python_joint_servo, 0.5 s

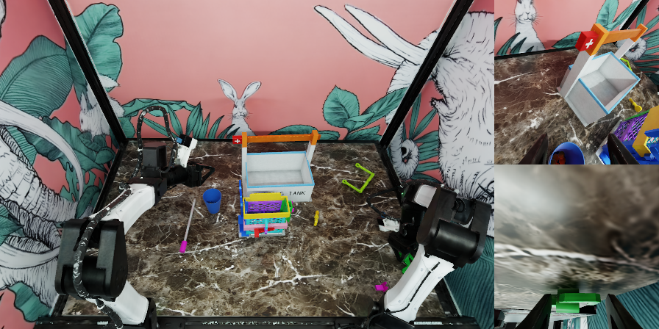R joints -27 113 68 -60 19 -49, 220 -477 21, -38 -18 -91, 41 -91 1, 52. L joints -3 91 59 -2 39 0, 424 172 202, 60 -68 -43, -56 -74 37, 55. Camera -136 48 887, 64 -1 -76, 0 -100 1
right.servo_j([-0.474, 1.964, 1.179, -1.048, 0.338, -0.849])
right.gripper.move(0.052)
left.servo_j([-0.049, 1.586, 1.024, -0.029, 0.685, -0.006])
left.gripper.move(0.055)

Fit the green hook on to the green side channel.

right.servo_j([-0.476, 1.933, 1.203, -1.099, 0.337, -0.844])
right.gripper.move(0.023)
left.gripper.move(0.056)
